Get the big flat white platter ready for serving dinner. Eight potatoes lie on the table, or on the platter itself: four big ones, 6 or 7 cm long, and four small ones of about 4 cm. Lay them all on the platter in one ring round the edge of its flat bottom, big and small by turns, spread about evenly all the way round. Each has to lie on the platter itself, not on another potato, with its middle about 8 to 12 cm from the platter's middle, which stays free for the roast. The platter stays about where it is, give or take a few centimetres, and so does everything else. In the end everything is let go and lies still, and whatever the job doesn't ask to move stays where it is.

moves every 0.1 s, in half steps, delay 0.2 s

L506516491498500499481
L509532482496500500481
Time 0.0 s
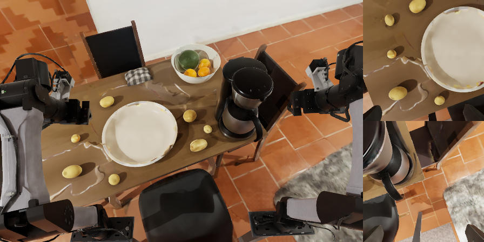C556 R593633352500587549600499502092 L419636347498590543600501502092

L518562464494502500491
L527580448493502502500
L534598436485504500500
L533606433482502502500
L529612436480502503500
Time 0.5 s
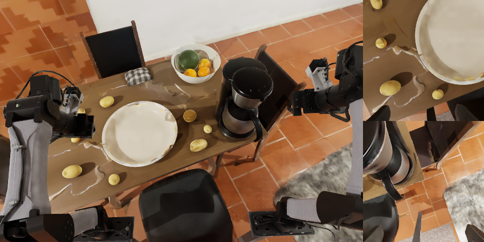C556 R593633352500587549600499502092 L423649340501593536600499499074

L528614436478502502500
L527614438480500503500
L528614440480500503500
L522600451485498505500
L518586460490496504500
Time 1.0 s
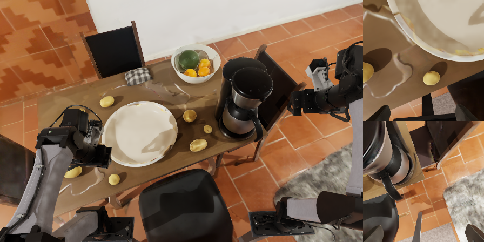C556 R593633352500587549600499502092 L431676325503598518600498493074

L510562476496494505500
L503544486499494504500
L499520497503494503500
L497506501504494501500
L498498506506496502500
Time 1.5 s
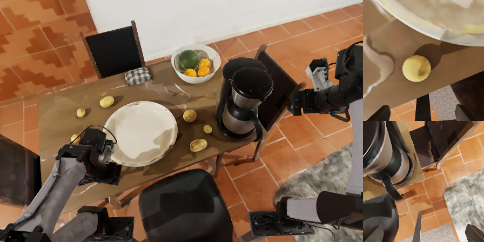C556 R593633352500587549600499502092 L435693317502600509600499492074

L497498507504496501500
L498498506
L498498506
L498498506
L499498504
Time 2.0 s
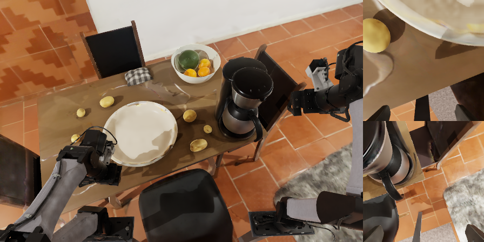C556 R593633352500587549600499502092 L434693317502599510600499493074

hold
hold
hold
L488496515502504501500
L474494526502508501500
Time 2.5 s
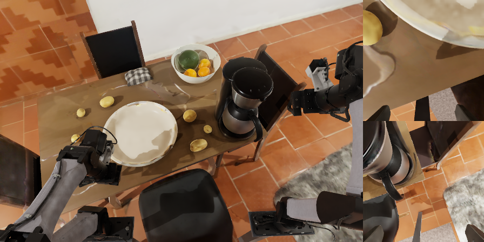C556 R593633352500587549600499502092 L434692318501599511600500495074

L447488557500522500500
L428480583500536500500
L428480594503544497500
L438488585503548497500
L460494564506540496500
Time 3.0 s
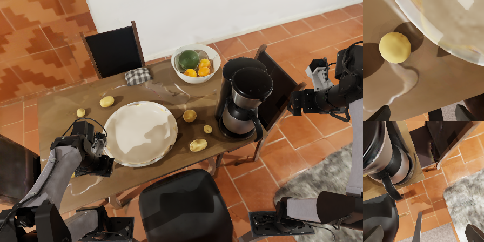C556 R593633352500587549600499502092 L424692326499600509600502491074

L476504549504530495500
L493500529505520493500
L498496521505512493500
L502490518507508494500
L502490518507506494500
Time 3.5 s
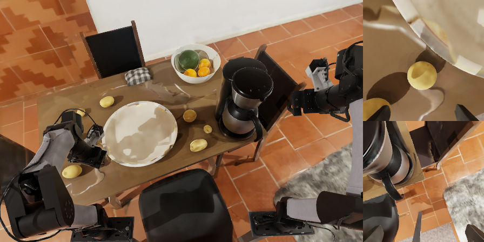C556 R593633352500587549600499502092 L417694334501600508597501474074

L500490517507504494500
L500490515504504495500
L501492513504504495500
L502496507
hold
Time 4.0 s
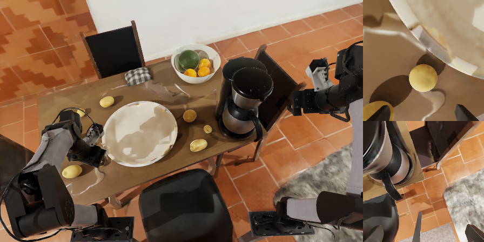C556 R593633352500587549600499502092 L417693336502599510596500473074

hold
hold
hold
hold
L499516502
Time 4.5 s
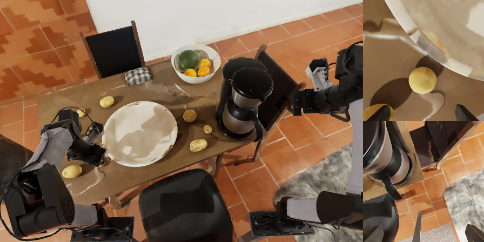C556 R593633352500587549600499502092 L417693336504599511596499471074

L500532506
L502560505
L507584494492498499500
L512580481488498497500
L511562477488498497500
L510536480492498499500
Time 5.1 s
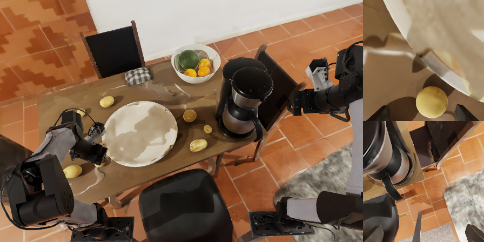C556 R593633352500587549600499502092 L415700341503599515596501471074

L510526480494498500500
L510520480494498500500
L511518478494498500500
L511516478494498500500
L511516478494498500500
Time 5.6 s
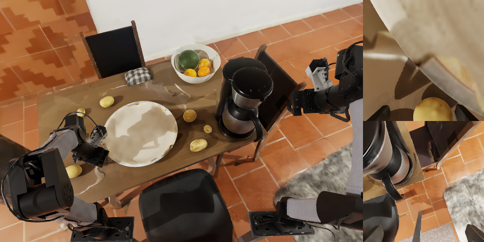C556 R593633352500587549600499502092 L415704341503599514596501471074

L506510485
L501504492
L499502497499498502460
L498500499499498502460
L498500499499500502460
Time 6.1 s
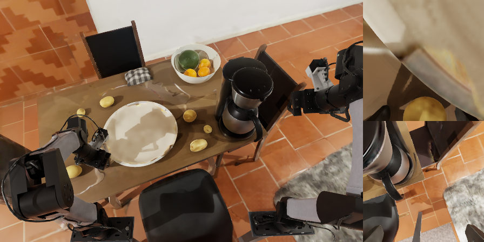C556 R593633352500587549600499502092 L417706339504599511596499472053

L498498499500500500460
L498498499500500500460
L498500499500500500460
hold
hold
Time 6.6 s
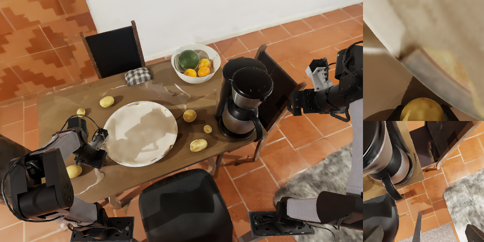C556 R593633352500587549600499502092 L417706339504599511596499473042

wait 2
L500462504506502502490
L503426508512502503490
L515376517514500503490
L528342533516500504490
L564366545514498503490
L595402548513494501490
L618480545503488499490
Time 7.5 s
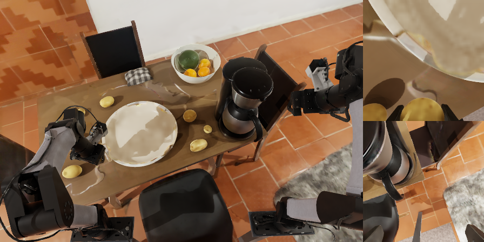C556 R593633352500587549600499502092 L422689337504599511595499470042

L623538542496482499490
L600580535494480500490
L575598521493478502490
L542594504492480503490
L525584497492484503490
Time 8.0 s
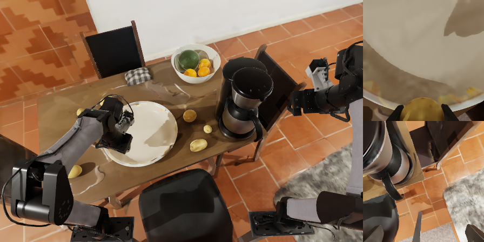C556 R593633352500587549600499502092 L448692347505599514595499469042

L510562497495488502490
L503546497497492503490
L500528496497496503490
L500516496
L501510498
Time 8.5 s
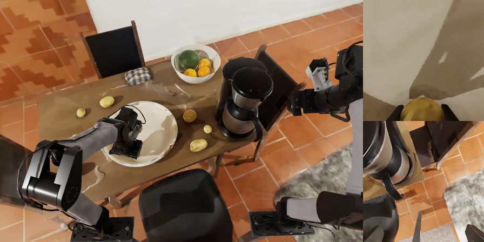C556 R593633352500587549600499502092 L451704347504599512597499474042

L500510500
L496510500
L490508503
L491506501499498502514
L493506502499500502512
L494506500499500502510
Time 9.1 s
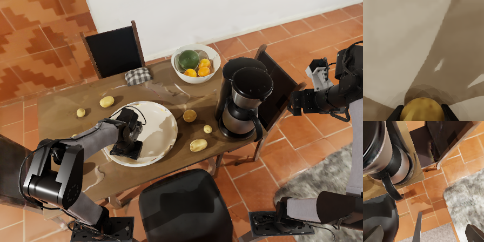C556 R593633352500587549600499502092 L451705347504599511597499475042

L494504500
L494504500
L493504502
L496504500
L496504500
hold
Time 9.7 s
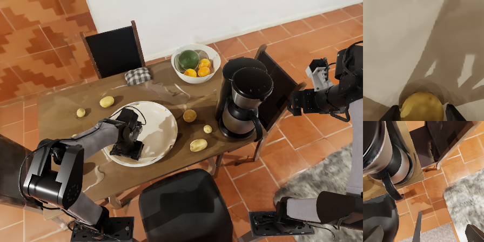C556 R593633352500587549600499502092 L451705347503599511597500475053

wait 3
L500466500504500500500
L500428500510500497500
L484386492512484498500
L472352500516466498500
L454360503515440500526
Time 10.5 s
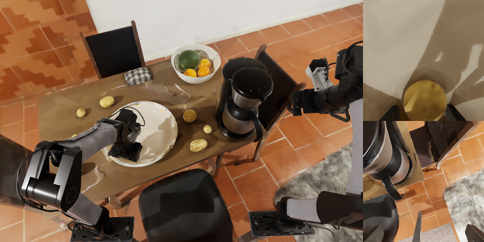C556 R593633352500587549600499502092 L449702343502600507597500475053

L442384501513420501526
L429418495508408501513
L423436493506402502500
L421452492504400501500
L423462493503400503500
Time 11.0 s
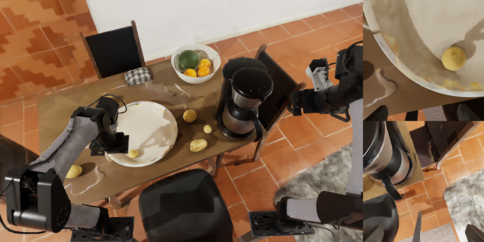C556 R593633352500587549600499502092 L437682339496600506599503515079

L423476493501400503500
L423486493499400502500
L419498492496402500500
L419502492496402500500
L416506490496402500500
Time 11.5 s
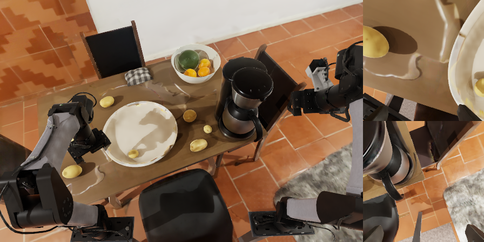C556 R593633352500587549600499502092 L418681336493600495570508571079

L414510490498404499500
L414518490500410500500
L413524491501416498500
L435522500504440500500
L457518506506460500500
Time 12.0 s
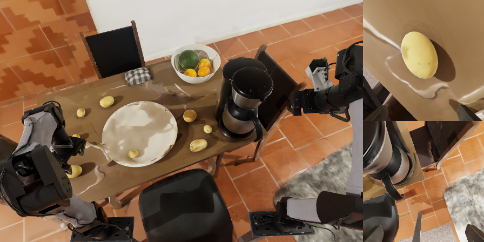C556 R593633352500587549600499502092 L398687330500599484515516598079

L482502512508478501500
L494496510505488498500
L502494512505492498500
L502494512505494498500
L502492512505494498500
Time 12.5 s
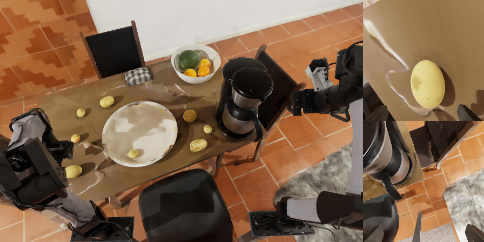C556 R593633352500587549600499502092 L390691329503599484495516599079

L502492512504494500500
L500492511504496500500
L497492512504496500500
L499494508
L500496504
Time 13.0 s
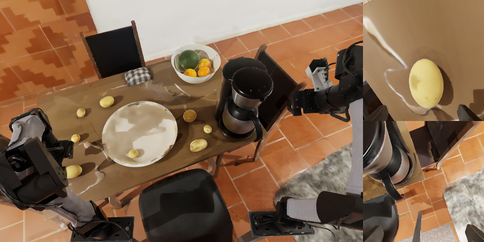C556 R593633352500587549600499502092 L390691329503599485493515599079

hold
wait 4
L499514497
L500530494
L503556486
L508578473494502498500
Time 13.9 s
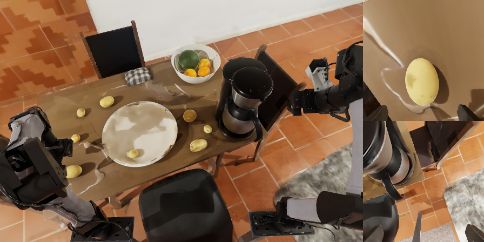C556 R593633352500587549600499502092 L390690331503599488492512599079

L512572470491502494500
L512556470491502494500
L509534478493502497500
L510522480494502498500
L509516482494504498500
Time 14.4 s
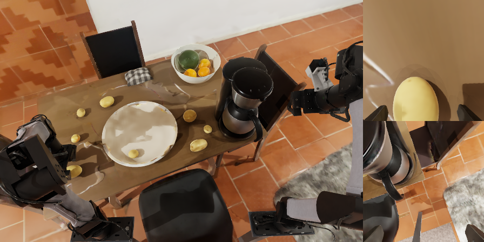C556 R593633352500587549600499502092 L389701330502599489491511599079

L509514482494504498500
L509514482494504498500
L509514482494504498500
L505508487
L503504493
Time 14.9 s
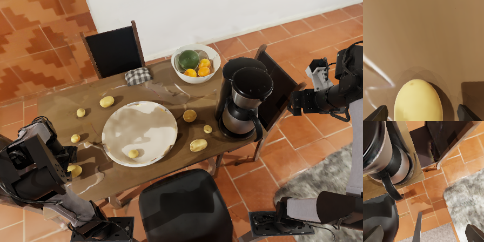C556 R593633352500587549600499502092 L390702329503599488491512599079

L500502496498502499460
L499500497500500500460
L498500499499500502460
L499500497499500502460
L498500499499500502460
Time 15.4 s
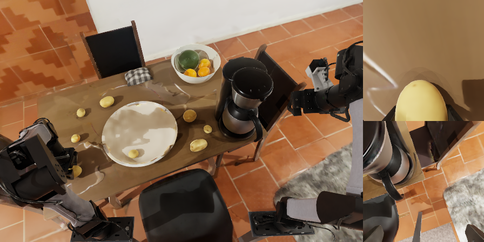C556 R593633352500587549600499502092 L391703328504599487493513599049

L498498499499500502460
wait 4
L500464504505500504490
L503430510510500508490
L529396535512520509490
L553378568516538508490
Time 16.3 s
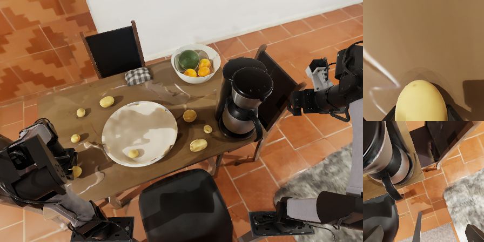C556 R593633352500587549600499502092 L391702327504599485493515599049

L579402589516562504490
L591432590512576503490
L597466586504586500490
L597488581501588498490
L596516579495590496490
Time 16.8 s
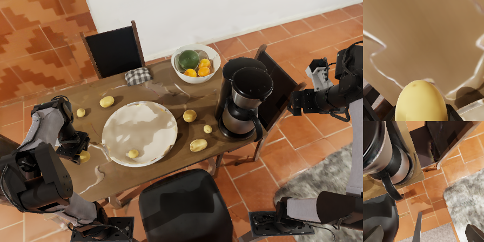C556 R593633352500587549600499502092 L409684340495599490533511594049

L598532580495592496490
L590542577497584497490
L581548573501574498490
L558550555501552496490
L541548542503536497490
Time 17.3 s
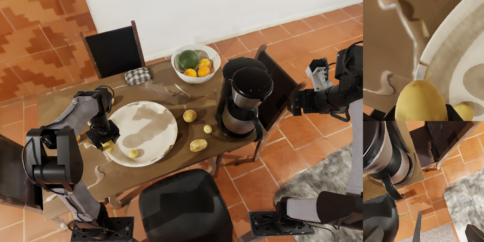C556 R593633352500587549600499502092 L427692352491599488576515563049

L524538527503520497490
L517532511499510497490
L511522500496506499490
L510516497
L509508499
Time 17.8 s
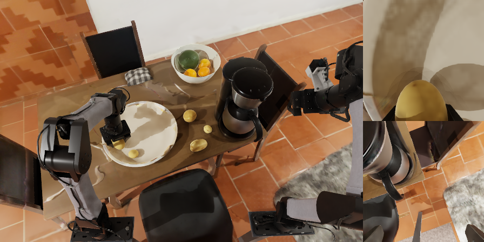C556 R593633352500587549600499502092 L434701359489599492587513548049

L509506499
L503506499
L498506499
L498506499497502497514
L500504500499500497512
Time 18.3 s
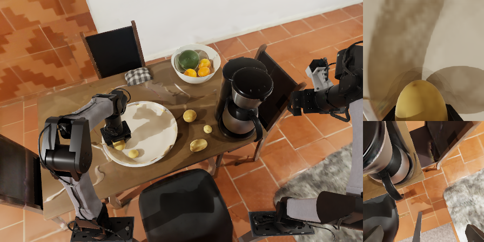C556 R593633352500587549600499502092 L434701359489599492587514547049

L503504499499500497510
L503504499
L503504499
L503504499
L503504499
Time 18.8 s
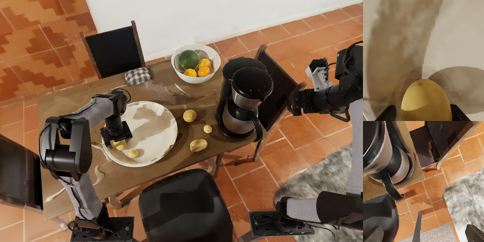C556 R593633352500587549600499502092 L434702359489599492588514546060

L503504499
L503504499
L503504499
hold
hold
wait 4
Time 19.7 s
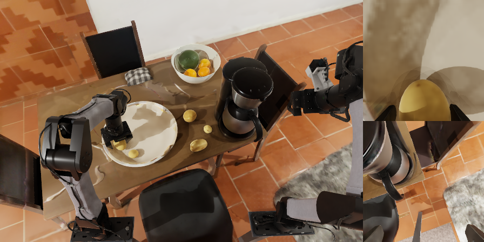C556 R593633352500587549600499502092 L434702359490599492588513546060

L504464506504500500500
L508428512511500500500
L493388523513500499500
L477356536520500499500
L434366543520500499506
L398392541516502502506
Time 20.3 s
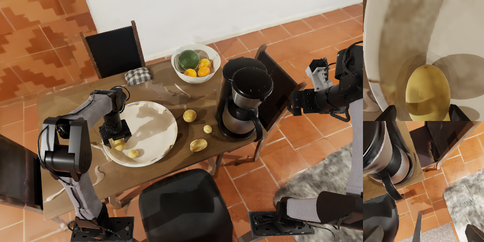C556 R593633352500587549600499502092 L433695358490599488587514546060

L369444536510504502500
L361484535503508503500
L360522528495512502500
L363538525493514502500
L380532521499514504500
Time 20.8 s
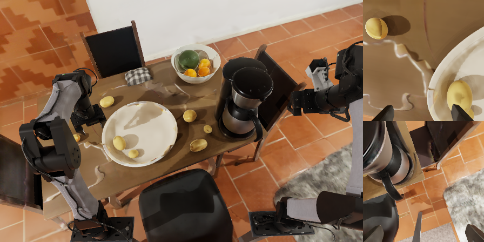C556 R593633352500587549600499502092 L410682364492599493585511552065

L396524523504512506500
L427514521504512506500
L450510519504510506500
L470500516504508506500
L481490514503506508500
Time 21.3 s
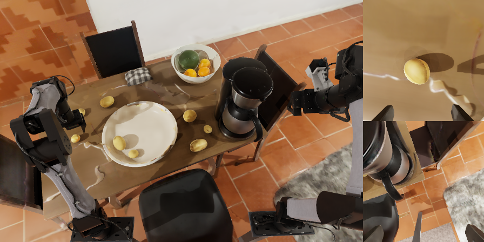C556 R593633352500587549600499502092 L389693366494599489587510549065

L486484514503504508500
L488484515505502509500
L488484515505500509500
L489484513503500508500
L492486510504500506500
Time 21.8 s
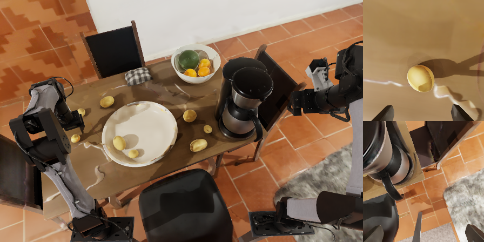C556 R593633352500587549600499502092 L387694366494599490588510547065

L495492507
hold
hold
hold
hold
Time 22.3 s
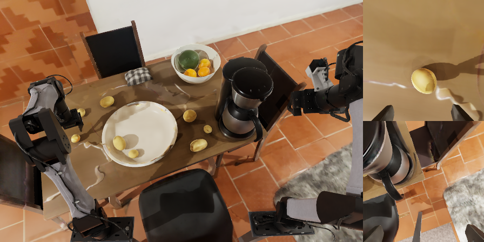C556 R593633352500587549600499502092 L386692367491599491588512547065

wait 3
L499512502
L497528503
L497554497
L500580485493500497500
L504582474487500495500
L504570469485500494500
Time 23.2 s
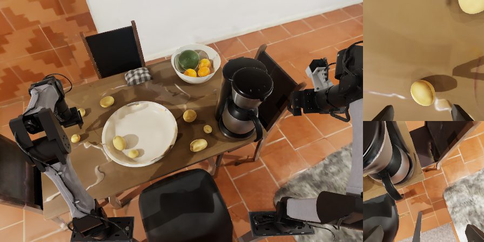C556 R593633352500587549600499502092 L384695371488599497587512547065

L502544473489500496500
L503530475491500496500
L503524475491500496500
L503524475491500496500
L503524475491500496500
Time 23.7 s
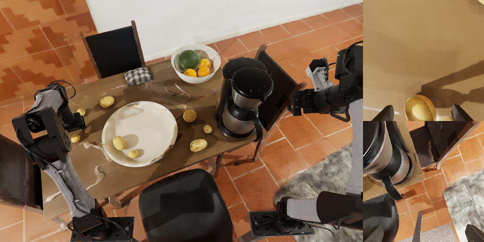C556 R593633352500587549600499502092 L384702371489599495587512547065

L503524475491500496500
L503518482493500497500
L502512490
L500506494498500499460
L501502496498500499460
L501500498500500500460
